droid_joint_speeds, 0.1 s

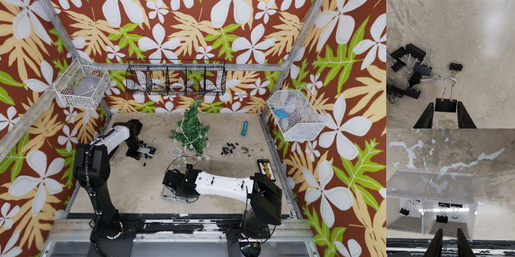R joints 68 93 66 -54 13 72, 151 -24 93, 26 6 -96, -7 -99 -8, 18. L joints -7 112 85 -64 0 90, 357 259 62, -3 0 -100, -99 15 4, 25. Camera -116 -51 891, 64 0 -77, 0 -100 0

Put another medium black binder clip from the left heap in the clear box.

[-0.01, 0.00, 0.00, 0.00, 0.00, 0.00, 0.81, 0.00, -0.01, 0.00, 0.00, 0.00, 0.00, 0.87]
